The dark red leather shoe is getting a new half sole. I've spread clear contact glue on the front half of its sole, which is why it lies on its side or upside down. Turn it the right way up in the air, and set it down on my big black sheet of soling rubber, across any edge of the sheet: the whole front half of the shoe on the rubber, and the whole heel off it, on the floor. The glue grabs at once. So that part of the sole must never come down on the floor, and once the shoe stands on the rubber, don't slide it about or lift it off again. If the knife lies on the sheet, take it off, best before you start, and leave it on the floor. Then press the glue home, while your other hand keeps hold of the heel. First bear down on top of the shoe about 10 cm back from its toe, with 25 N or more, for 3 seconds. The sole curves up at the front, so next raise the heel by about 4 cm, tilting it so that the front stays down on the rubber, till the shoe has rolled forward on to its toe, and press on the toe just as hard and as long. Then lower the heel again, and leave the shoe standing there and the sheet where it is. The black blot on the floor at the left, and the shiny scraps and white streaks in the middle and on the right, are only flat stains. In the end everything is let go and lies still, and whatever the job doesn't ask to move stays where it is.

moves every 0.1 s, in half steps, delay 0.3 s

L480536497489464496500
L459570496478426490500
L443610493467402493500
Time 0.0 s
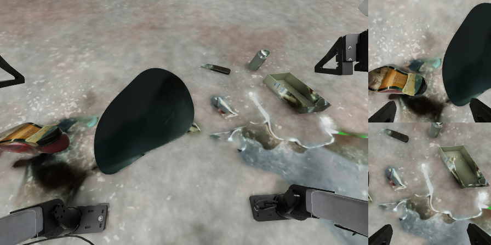C564 R586561315497588547600501504092 L404563305498589546600500505092

L437624497463394498500
L436632495463392504500
L437632491464392511500
L439630487464392517500
L442626484463392521500
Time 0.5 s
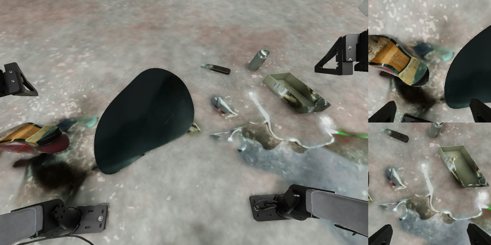C564 R586561315497588547600501504092 L398578303489596526591500540092

L447612482462400523500
L453602477462410525500
L466560476474438521500
L475522481485462518500
L482492485495480513500
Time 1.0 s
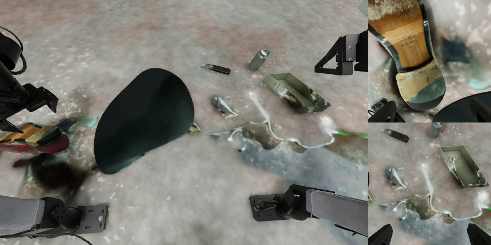C564 R586561315497588547600501504092 L389606303479597487551522583092

L486488485494488511500
L488488485493492508500
L488488485493494508500
L492488487494496506500
L494490485493498502500
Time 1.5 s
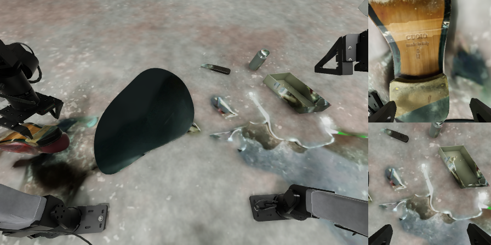C564 R586561315497588547600501504092 L386615302478594473527533591092

L499494485492500499500
L502496488492500497500
L503498491
L504502495
L503504497
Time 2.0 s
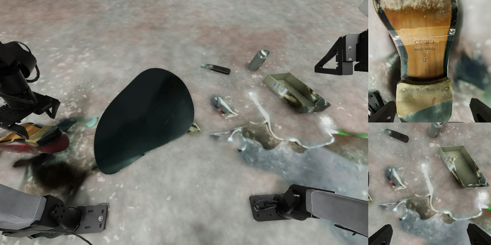C564 R586561315497588547600501504092 L384614301476593471524534591092

L502504501
hold
hold
hold
hold
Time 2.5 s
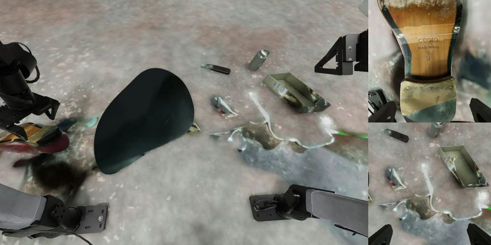C564 R586561315497588547600501504092 L384614300476592469524536590092

hold
L495522496504500501500
L486544491
L481568483
L475578485508500503500
L478572490509502503500
L479562495509504505500
L482544502509504505500
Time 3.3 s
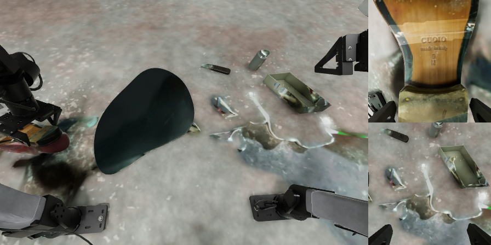C564 R586561315497588547600501504092 L383620296478591466523539589092

L484530503507504504500
L487520506507504504500
L492516506505502504500
L492514504
L492514504
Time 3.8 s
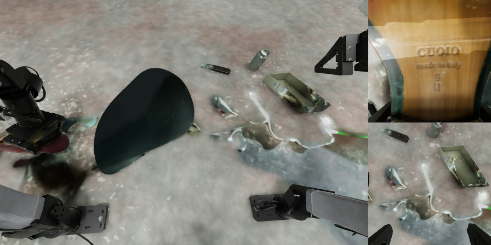C564 R586561315497588547600501504092 L381628293478592467523537590092

L493512502
L493512502
L495510502501502503460
L497506503501502503460
L498504506502502501460
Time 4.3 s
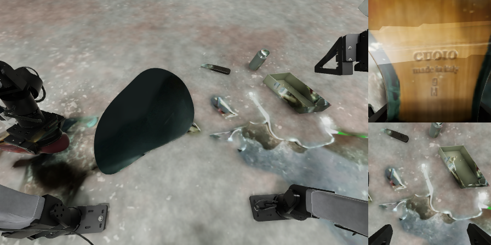C564 R586561315497588547600501504092 L381629293478592468523537590092

L498504506502502501460
L498504506502502501460
L498504506502502501460
R473496510511500517470 L500488500
R445490519523502531470 L501472496498502499490
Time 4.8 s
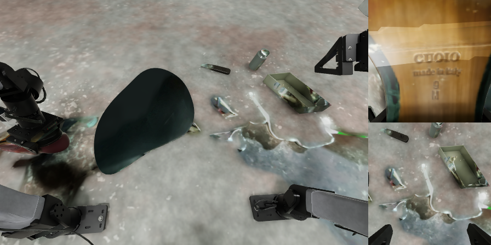C564 R586561315497588547600501504092 L381629293477592468523537590082

R407484523535498552485 L502444494
R377468525546496564500 L502416494
R354454526552488575500 L501392496
R340446527554484582500 L500376494
R330440522553476586500 L538366500515500488490
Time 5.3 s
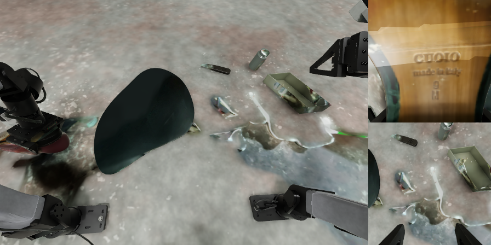C564 R579564316486584552599513504063 L381629293477592468524537590082

R323432517550470587500 L576360505531502477490
R320426508544464587500 L621350510550506460490
R320420501540460586500 L652346519560510449490
R323416492533456583500 L674350528565512440490
R326414482527454581500 L682358531565512434490
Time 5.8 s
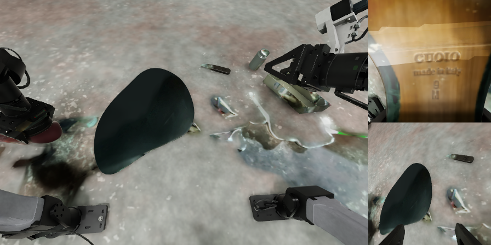C564 R549565317447556564582552523063 L384614298482596478527526593082

R333412476519452579500 L688364533560506423490
R339420470512452576500 L693362537557502416490
R351422466507452572500 L693358541550496405490
R362422459505452572500 L696352544545492399490
R378420456505452572500 L694344552537488392490
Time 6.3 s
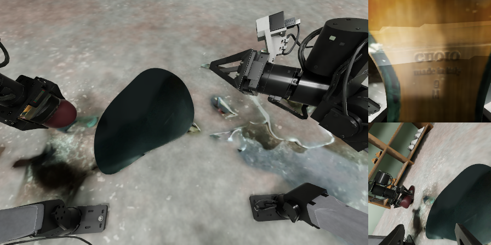C564 R514563315414521547544578545063 L412595304514598513536483592082

R392424452505452572500 L694338552531488390490
R407438455505456565500 L679352538519494395490
R416450461505460559500 L663364524510502402490
R452440467509472548500 L615380510512506424490
R482424473515482537500 L573390502517508445490
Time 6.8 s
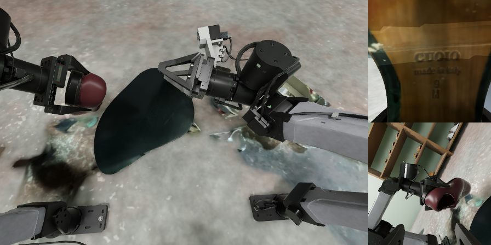C564 R487562311403494524505589545063 L440582312553581527515460590082

R505418474517490529500 L546400497522510461490
R503430480516492522500 L537406492523512470490
R501448484512494515500 L534410486522514474490
R499456485511494512500 L534412486524514474490
R498468487507494509500 L532416486523514476490
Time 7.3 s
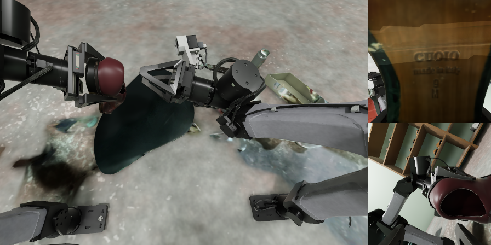C564 R476562309404475511482589541063 L456576316573562529496461592082

R499482489505496504500 L528428486520514479490
R500492494 L523448489514512484490
R499498497 L516470495506510489490
L510484497502506494490
L504492499
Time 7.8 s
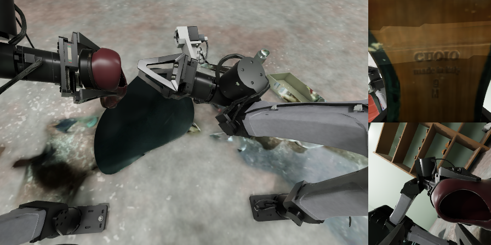C564 R476556307405468507474585545063 L458569315577555533494455589082

hold
L500508500
L499510502
L499510502
L499510502
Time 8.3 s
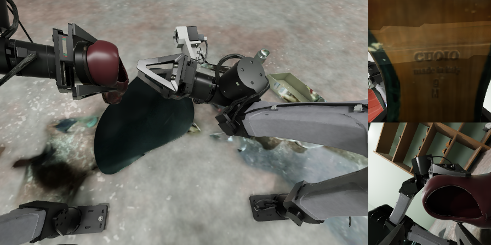C564 R476556306405468506474585545063 L460564315581549531496452587082

L499510502
L499510502
L499508502
L497508501
L498506499
L498504499
hold
L498504499
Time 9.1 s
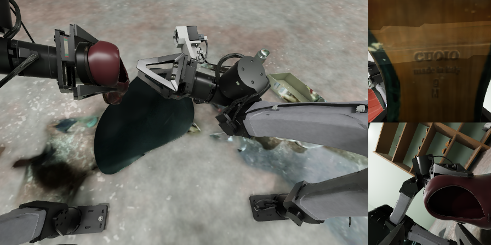C564 R476556306405468506474586545063 L461565315581550531496452588082

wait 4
R494496506498504506500
R488490511497508509500
R468488514496508507500
R453490520494508504500
R439496523494506500500
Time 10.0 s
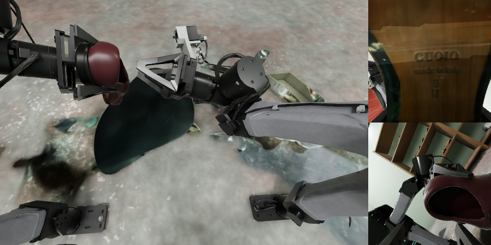C564 R476555306405468506474586545063 L461565315581550531496453588082

R431512529491506495500
R435524530488506492500
R442524527490506492500
R459526526491508495500
R470526526493508496500
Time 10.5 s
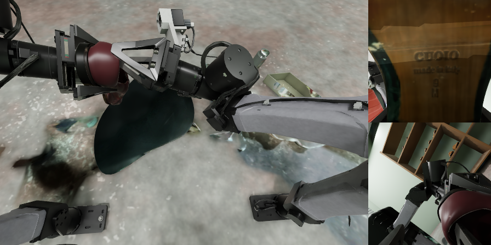C564 R467547306407463505469583547063 L460565315581550531496453588082

R481524523494508498500
R484524522494508498500
R487524521494506498500
R487524521496506499500
R489524519496506499500
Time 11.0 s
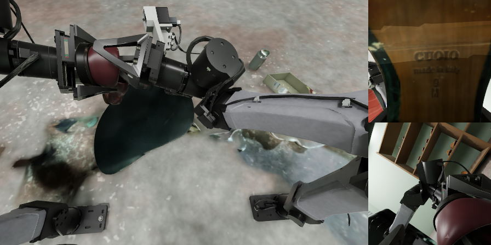C564 R462547306407465505471584545063 L460565315581550531496453588082

R489524519496506499500
R492520516496506499460
R497514509498504499460
R499504502500502500460
R504492499503502503475
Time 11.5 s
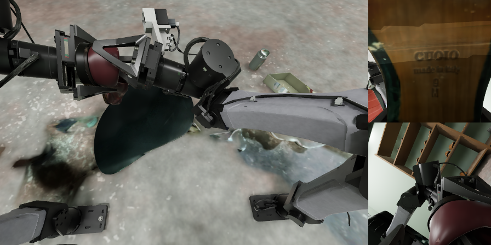C564 R461548308406466508472585545053 L460565315581550531496453588082

R504494499501500503477
R504494501501500503478
R504494501501500503479
R504496501499500502479
R504496501 L499500502500500500514
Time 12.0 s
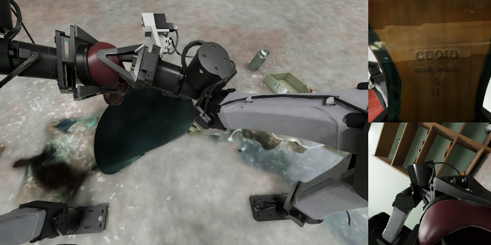C564 R460550309406467509474586544023 L460565315581550531496453588082

R504496501 L500500500500500500511
R504496501 L500500500501500498510
R505490498
R507480492504498506490
R506480489506498506490
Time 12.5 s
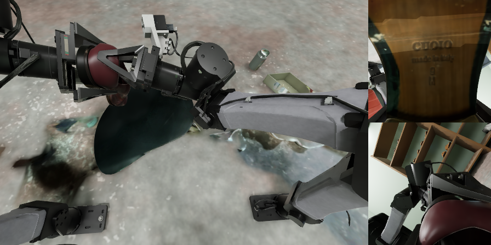C564 R460552309406468510475587543021 L461565315581550531496452588091

R506480489506498506490 L482494483496502499500
R506480489506498506490 L466486469494504500500
R506480489506498506490 L437468455493504502500
R506480489506498506490 L414456443492504504500
R501496485497498484490 L413464445495506509500
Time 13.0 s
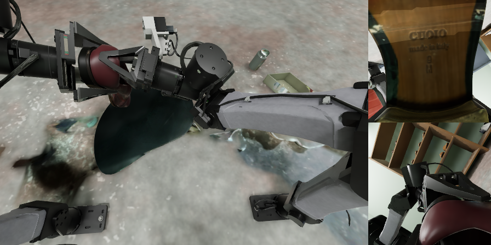C564 R460553310406469511476588542020 L460564315581549531497451587091

R495518479486496459490 L424480451498508512500
R495522458488490443490 L446504460500514519460
R500510439496486439490 L459520465499518521460
R502502420506478441490 L476530471504524527460
R505498411513470443490 L483538477506526532460
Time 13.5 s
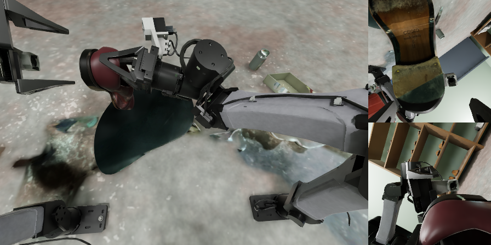C564 R460554309403477511483591538020 L443553312578550537499442581082

R512508403520462443490 L496550482509532535460
R519522395524456443490 L503556486510538537477
R527540391529452440490 L513566487508544539500
R535552385534448440490 L521570488505548542500
R545566387539442442490 L525574489500548542500
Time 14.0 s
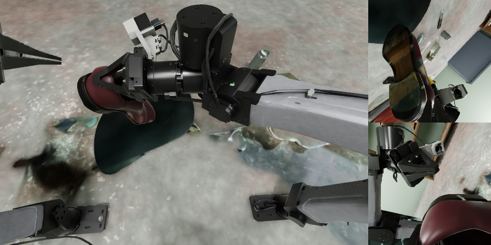C564 R459555298400507500506592539020 L439554311575556535516433572004

R554576392544438441490 L527574490500548544500
R559594408545434442490 L527578490497548546500
R561612422546434440490 L527580490496550547500
R564632442552434442490 L526582492498554548500
R571640453555434445490 L524584491499556551500
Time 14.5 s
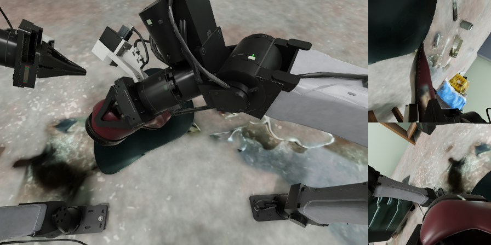C564 R463562280412542478520574564019 L447564312569569520553432551000

R579638466559432451490 L523586489503562554500
R582630476562430456490 L521586488506566555500
R586630485562428460490 L520584492510570556500
R591640489559426457490 L516584495513574555500
R597644495555426451490 L514584503515578554500
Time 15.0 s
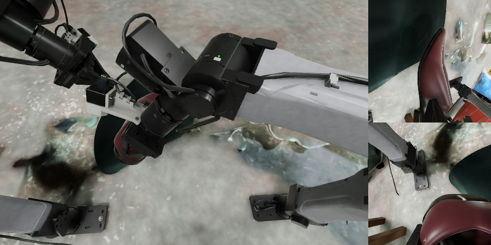C564 R469579273434569470510547588019 L456576314557582505579444525000

R597638500552424448490 L514584507520582553500
R593626500545428448490 L514582509521578550500
R592618498538432445490 L515580512523576544500
R579600491525450453490 L514580509517566537500
R567584489511466462490 L509586503510556533500
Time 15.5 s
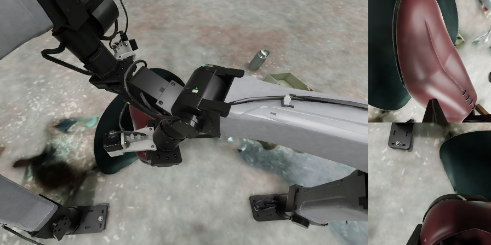C564 R478600274457588481475508596019 L466591314532595495591468472000

R559560489503480467490 L495572496503536528500
R546540490500488475490 L484556492498520525500
R539528490501492479490 L475536493495510521500
R539524490499492478490 L475532492493506519500
R542524489497494478490 L475530487491504520500
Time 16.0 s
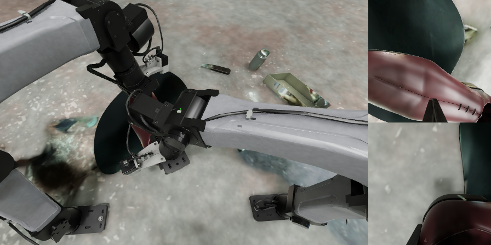C564 R484613275473595486454500589019 L473600316520598499577484439000

R543522487497494478490 L475530487491502520500
R541522486497494478490 L477528486490502516500
R539520484495496479490 L484518486492502512500
R537516483494498481490 L487510483493502508500
R532510486493500485490 L491504484494500506500
